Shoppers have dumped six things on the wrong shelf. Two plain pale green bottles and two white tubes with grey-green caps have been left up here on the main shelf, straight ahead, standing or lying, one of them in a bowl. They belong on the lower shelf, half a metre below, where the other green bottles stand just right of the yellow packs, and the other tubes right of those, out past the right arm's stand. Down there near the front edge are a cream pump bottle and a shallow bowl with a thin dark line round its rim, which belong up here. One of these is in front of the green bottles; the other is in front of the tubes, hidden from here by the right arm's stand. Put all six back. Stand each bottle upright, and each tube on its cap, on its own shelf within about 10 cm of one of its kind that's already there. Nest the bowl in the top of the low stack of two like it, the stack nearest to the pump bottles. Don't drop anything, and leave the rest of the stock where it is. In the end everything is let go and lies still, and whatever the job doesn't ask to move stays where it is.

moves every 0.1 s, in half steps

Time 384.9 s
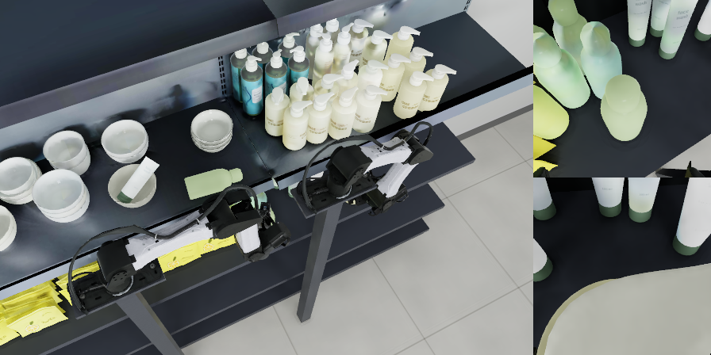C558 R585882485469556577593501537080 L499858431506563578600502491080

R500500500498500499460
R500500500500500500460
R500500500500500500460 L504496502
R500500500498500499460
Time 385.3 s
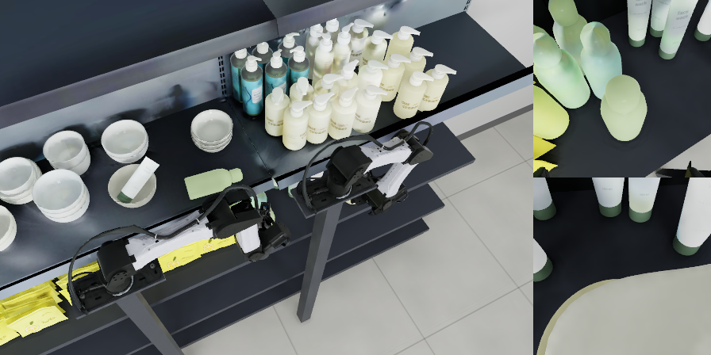C558 R585882485469556577593501537069 L499858431506562578600502491080

hold
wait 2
R503482499500500500490
R505462498503500499490
R515430500509498500490
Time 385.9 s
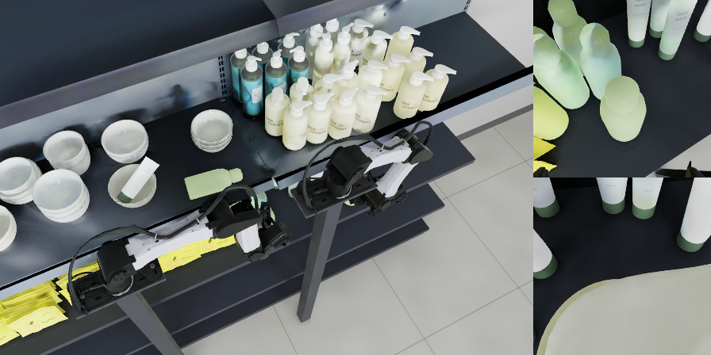C558 R584882484470557576593501536069 L499857431506562578600501491080

R527398508515496500490
R553360509523496497490
R580334504527498493490
R576366511529498489490
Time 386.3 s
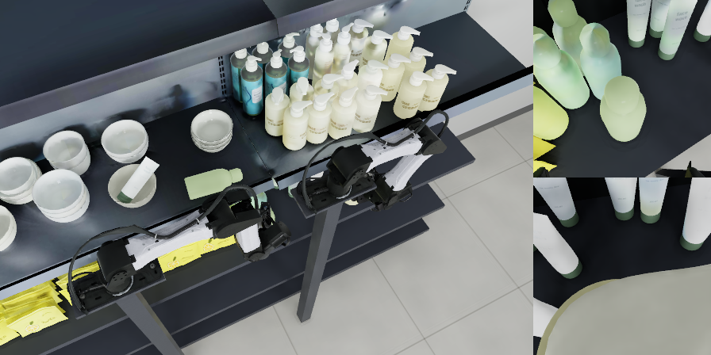C558 R585867479468560573593508535069 L499857431506562578600501491080

R573366503532498488490
R559360485527498495490
R558336469525500498490
R561370491530500487490
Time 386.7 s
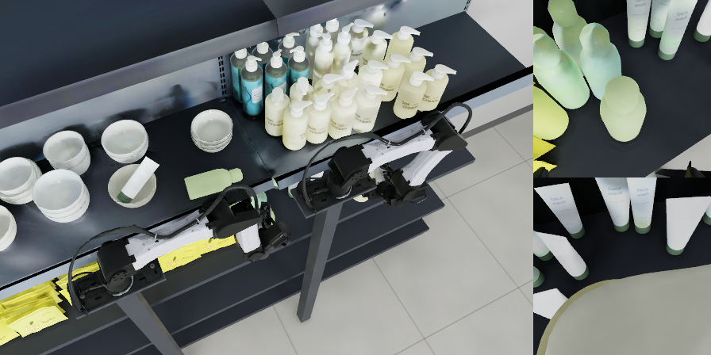C558 R591851472466559573593512534069 L499857431506562578600501491080

R577368496533500480490
R565358483528500487490
R568334472526504487490
R567370489526504481490
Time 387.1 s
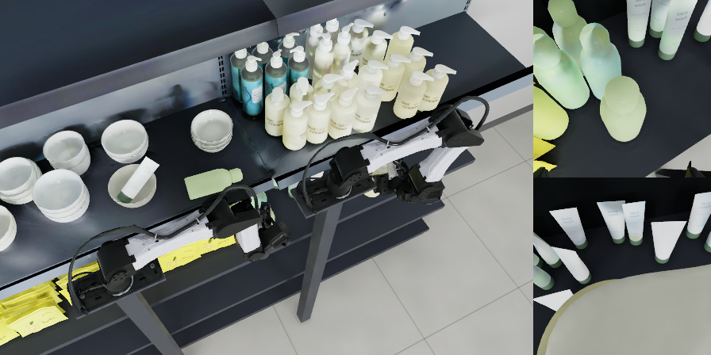C558 R595836468465557575593513534069 L499857431506562578600501491080

R564370490525504479490
R551358484522504486490
R551332479520506489490
R558324483519506482490
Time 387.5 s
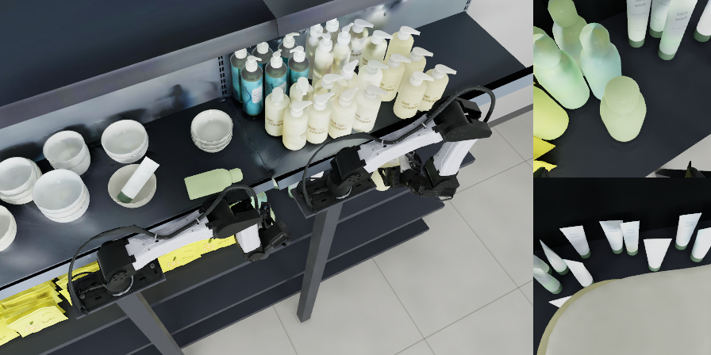C558 R600818463466555576594512533069 L499857431506562578600501491080

R555324490519506478490
R541324492517506482490
R528326495516506485490
R522326499515506487490
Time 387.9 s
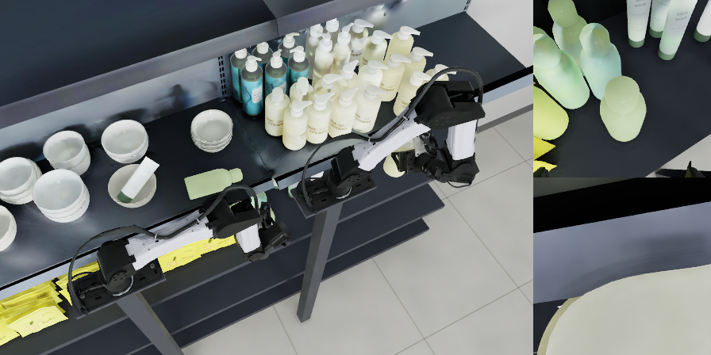C558 R605790461468556576594508533069 L499857431506562578600501491080

R518326499516508485490
R519326502516510485490
R521324503515512482490
R520320505514514480490
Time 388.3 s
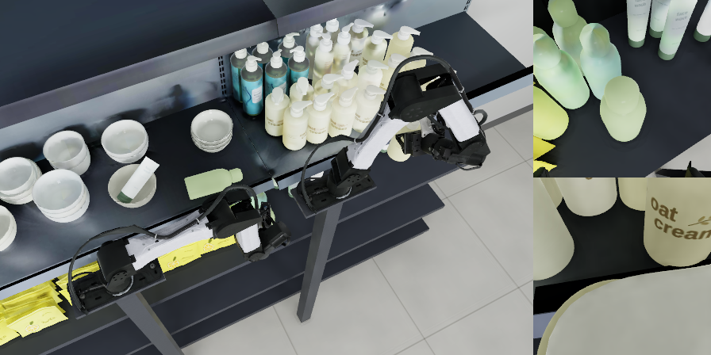C558 R603766460469557576594508533069 L499857431506562578600501491080

R513318506514516480490
R506318505513518482490
R498322508512518483490
R491322509512518483490
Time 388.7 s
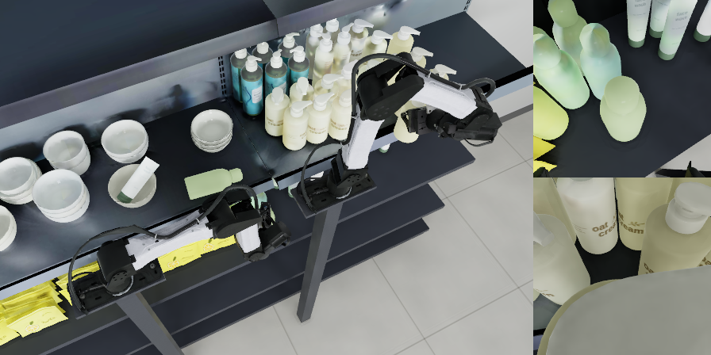C558 R601742460476559577596503528069 L499857431506562578600501491080

R480322511513518482490
R471322511513518482490
R455326517513516482490
R441332524513512482490
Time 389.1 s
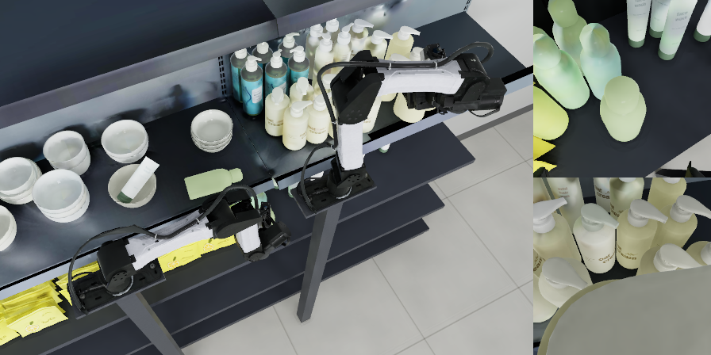C558 R595719460486562577598496522069 L499857431506562578600501491080

R426358532517506488490
R416382539519500493490
R410414542521494503490
R408430542521488507490
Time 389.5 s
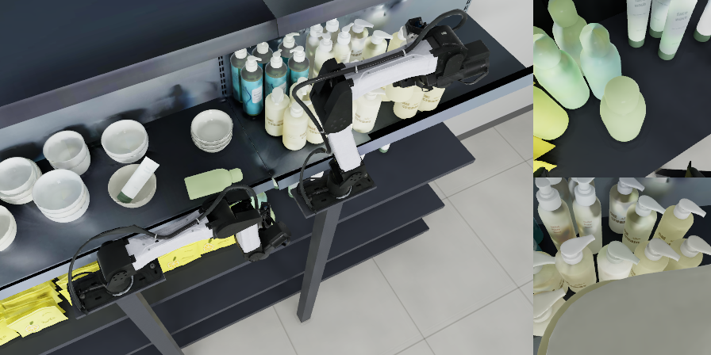C558 R583707465485562577597492525069 L499857431506562578600501491080

R407438541521486512490
R406446538523484513490
R402452536522480514490
R397458532522478519490
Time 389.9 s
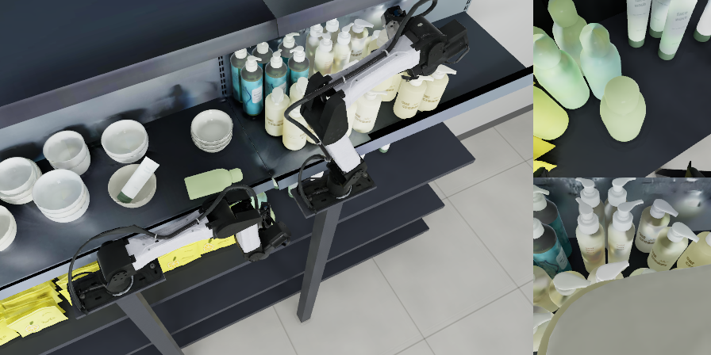C558 R570703471475560576593494535069 L499857431506562578600501491080

R396462530521476521490
R394462524520476523490
R394462520520474524490
R392462514519472526490
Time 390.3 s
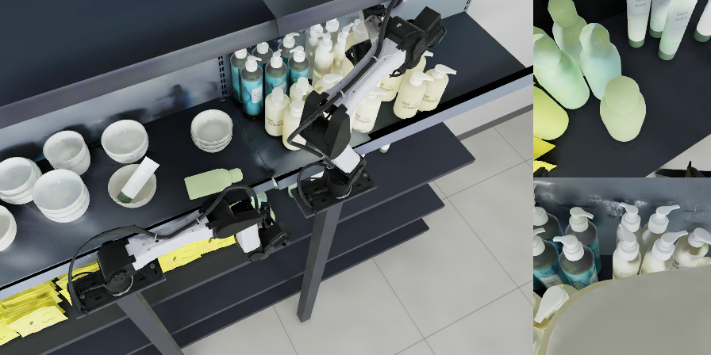C558 R556703476462555574588496548069 L499857431506562578600501491080

R391464512518470528490
R391464507516470527490
R390464500512472527490
R390464496508474526490
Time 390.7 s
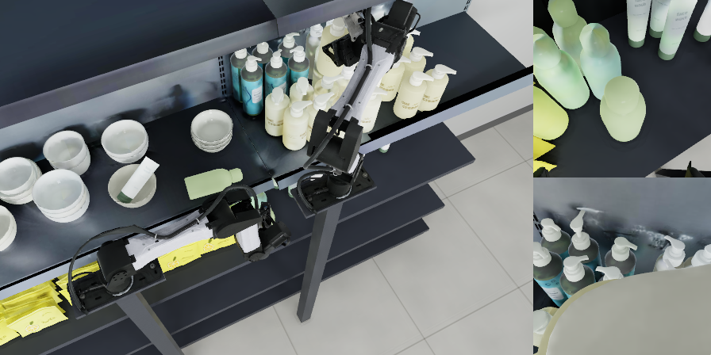C558 R540701480446548569578499562069 L499857431506562578600501491080

R395468494504476524490
R402472488498484519490
R407474482493492515490
R414474481493498510490
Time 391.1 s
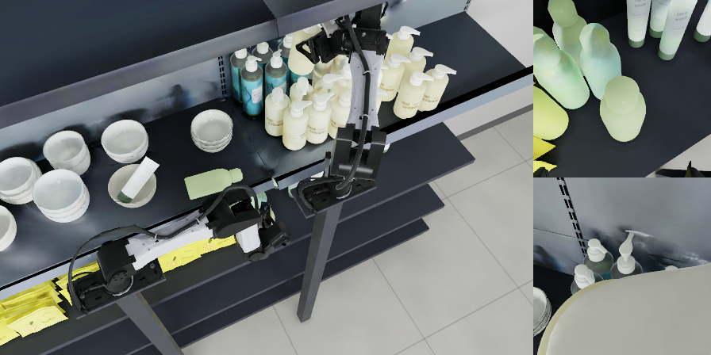C558 R523700480435546560569504572069 L499857431506562578600501491080

R423476476492508507490
R429482472491516505490
R444484474492524503490
R452486476495534502490
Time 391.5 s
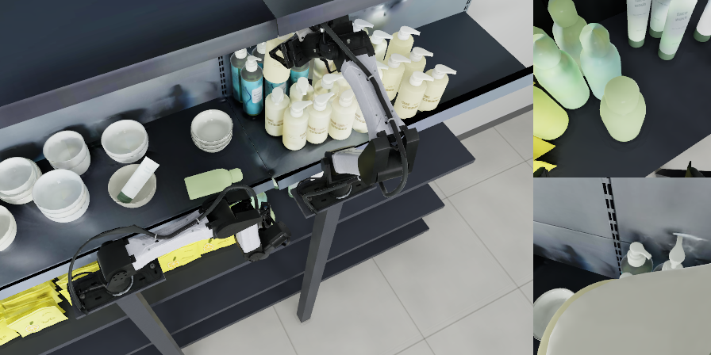C558 R508701475433551554567509574069 L499857431506562578600501491080

R456488480497544503490
R477484492500544504490
R486484498501554507490
R481488498501560507490
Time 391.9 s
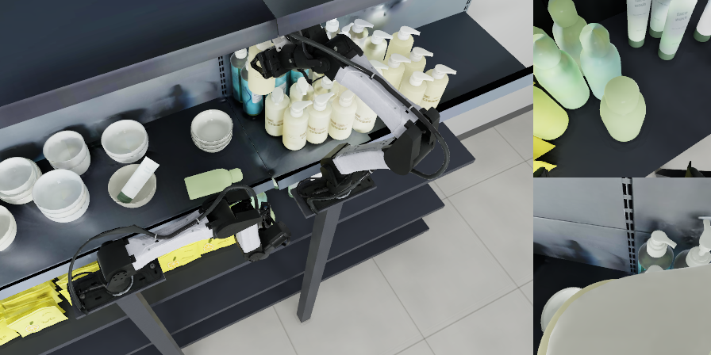C558 R496705467442558557575510565069 L499857431506562578600501491080

R485484500503554508490
R492490503506560511490
R498492505510566511490
R499508502513568510490
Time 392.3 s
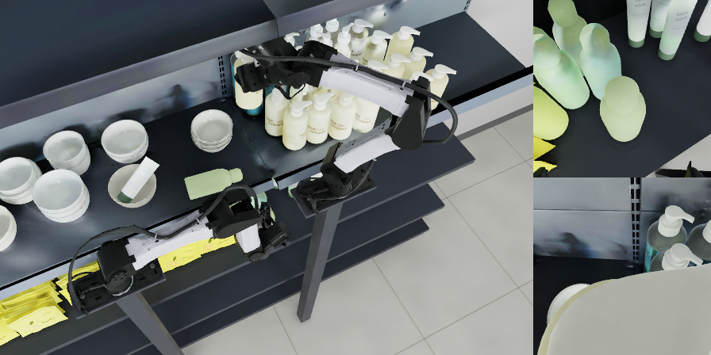C558 R489711462454563563584509553069 L499857431506562578600501491080

R508524506516570509490
R522530514522570510490
R529534518524566509490
R530528520526562510490
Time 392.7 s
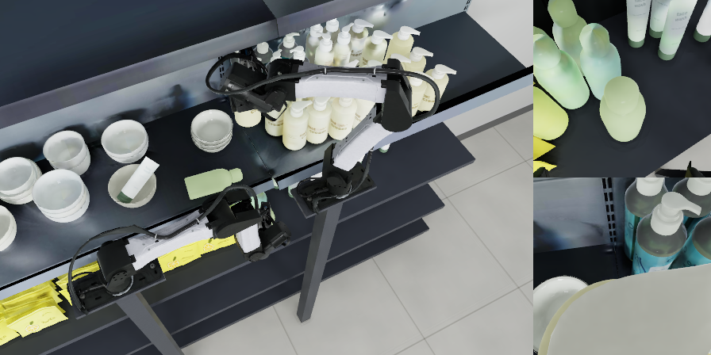C558 R487726458478565572596501529069 L499857431506562578600501491080

R529528524530554511490
R530532527532548512490
R532534526533544511490
R525536527531534510490
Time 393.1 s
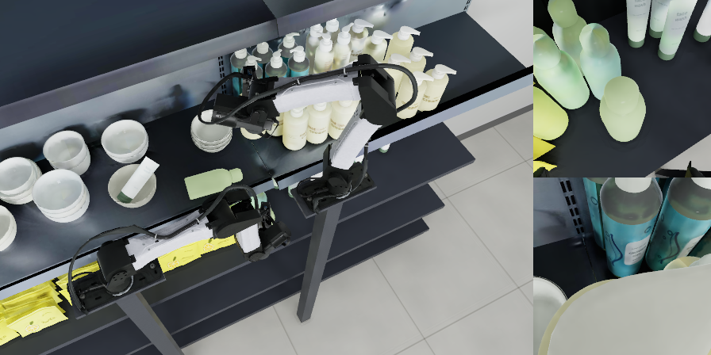C558 R490739457494562578600497509069 L499857431506562578600501491080

R519536526528526511490
R517530525527520508490
R515506525526514505490
R512498523524510505490
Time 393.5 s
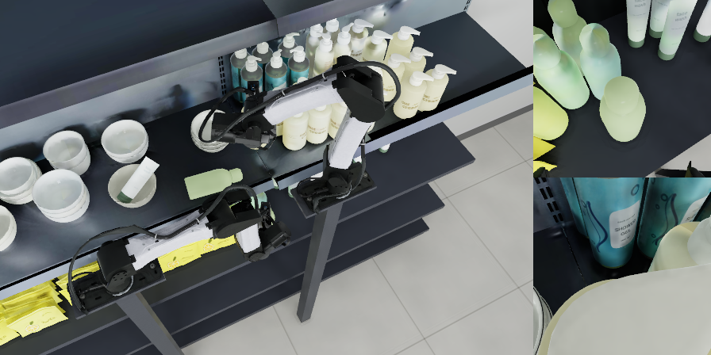C558 R492750458500562579600498501069 L499857431506562578600501491080

R509494524524506505490
R510498522524506500490
R512496521523504497490
R510490522522504499490
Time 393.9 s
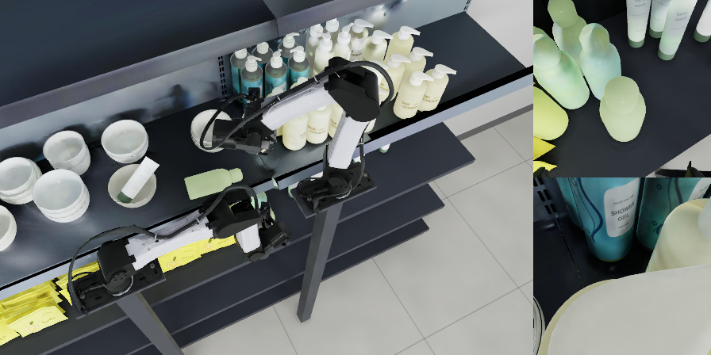C558 R492756458501561579600499500069 L499857431506562578600501491080

R508482521522504501490
R508482521522504499490
R509488519521502498490
R511494518519502498490
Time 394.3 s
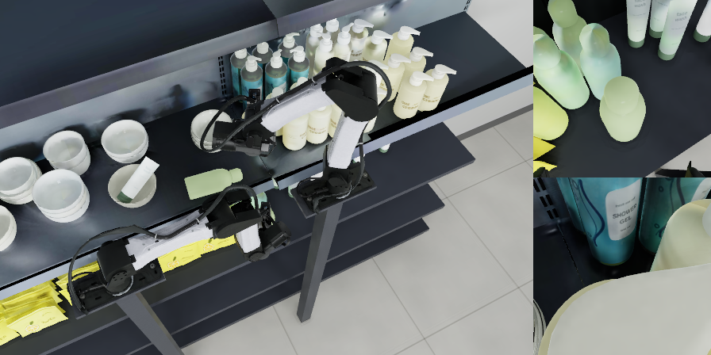C558 R492757459500558581600500500069 L499857431506562578600501491080

R513498515515502496490
R514498513511502494490
R512496512510502493490
R513496510509502495490
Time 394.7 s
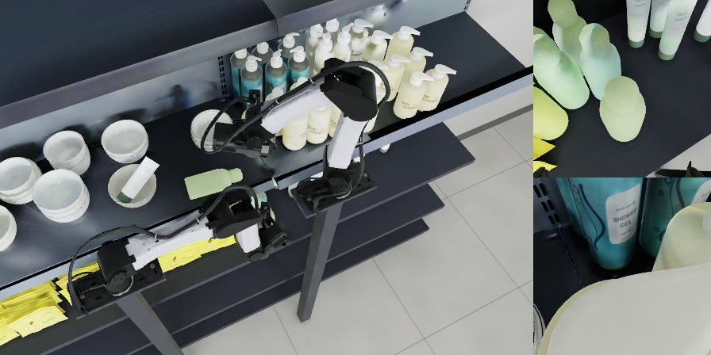C558 R492757459500556583600501500069 L499857431506562578600501491080

R513496510509502495490
R513496510509502495490
R513496510507502494490
R513496510507502494490
R513496510507502494490
R513496510507502494490
R513496510507502494490
R513496510507502494490
R510496507506500496490
R506496505506500496490
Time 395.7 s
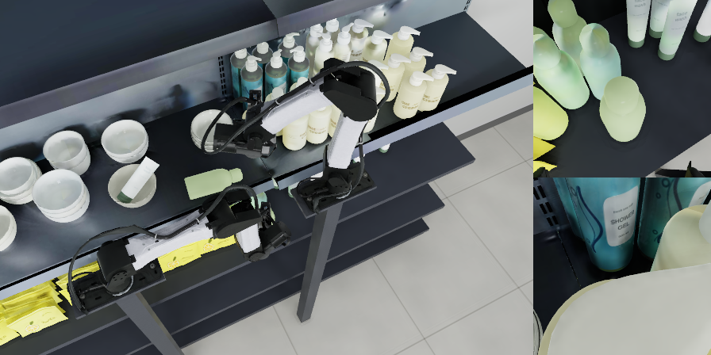C558 R492757459500555583600500500069 L499857431506562578600501491080

R506496505504500495490
R506496505504500495490
R506496505
R506496505
R506496505
R506496505
R506496505
R506496505
R505496504
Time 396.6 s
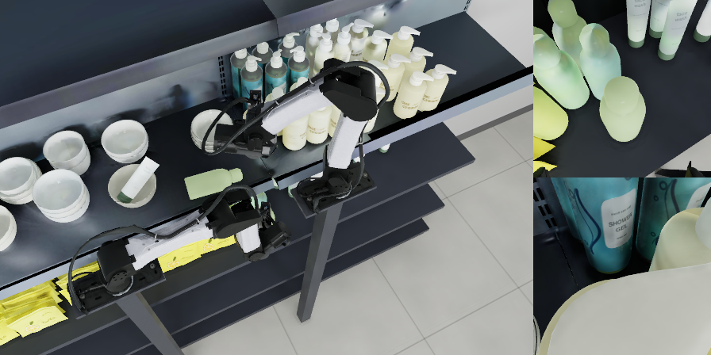C558 R493757460501554584600499499069 L499857431506562578600501491080

R503498503
R501498503
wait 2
R498500499499500502490
R493502497496500505490
R495502498496500505523
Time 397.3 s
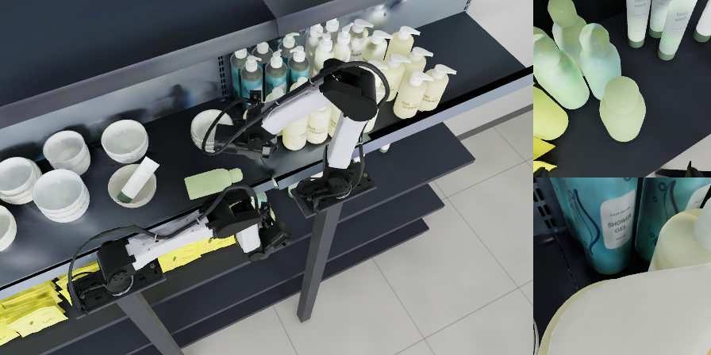C558 R493757460501554584600499500070 L499857431506562578600501491080

R495502498496500505523
R493502497496500505519
R493502497497500507500
R493502497497502507500
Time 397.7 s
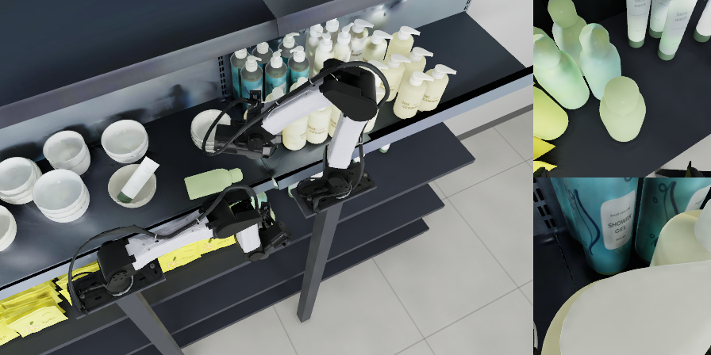C558 R493757460501553585600498500091 L499857431506562578600501491080

R493502497495502506500
R491490485495502506500
R493480473496502505500
R486458458497502512500
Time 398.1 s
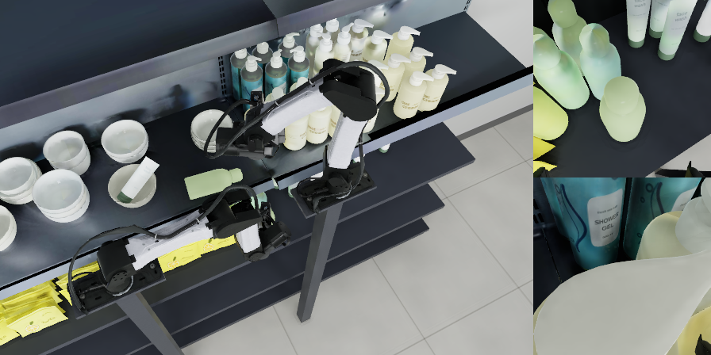C558 R496756458505553584600491500091 L499857431506562578600501491080

R475440449498502519500
R465438438494506528500
R455442429490508535500
R436460429481510542494
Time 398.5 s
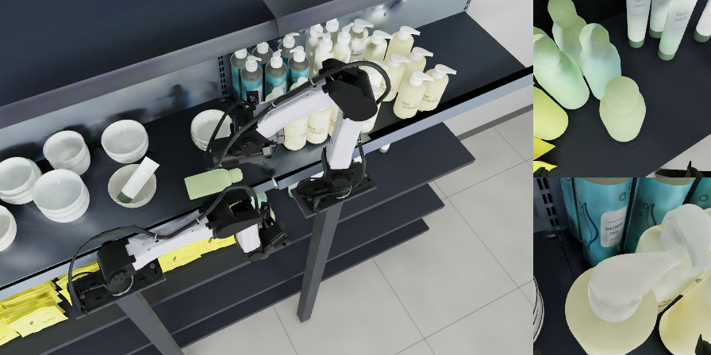C558 R495747451504552585599489503091 L499857431506562578600501491080

R426476431469512548494
R419486437461512546489
R419490437455510541492
R414494439453508540489
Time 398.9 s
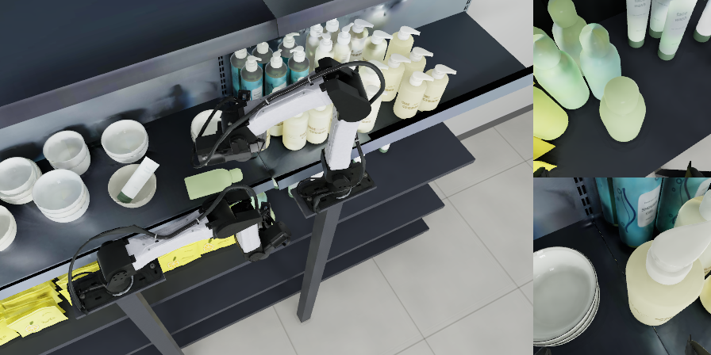C558 R482743443495562578600510499076 L499857431506562578600501491080

R411496440451506539493
R408498441450504537490
R409496443448504536493
R407494444448502536500
